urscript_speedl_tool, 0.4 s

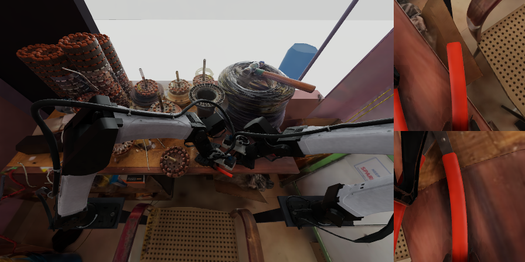R 155 534 232, -53 84 7, 33 13 93, 13. L 81 531 205, 44 84 -31, -59 1 -80, 13. Camera 554, 0 81 59, 100 0 0

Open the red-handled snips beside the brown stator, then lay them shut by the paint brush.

speedl(in_tool([-0.005, -0.010, 0.008, -0.03, 0.04, 0.26]), a=5) # right
rq_move(255) # right
speedl(in_tool([-0.010, -0.021, 0.000, -0.11, 0.00, -0.09]), a=5) # left
rq_move(255) # left
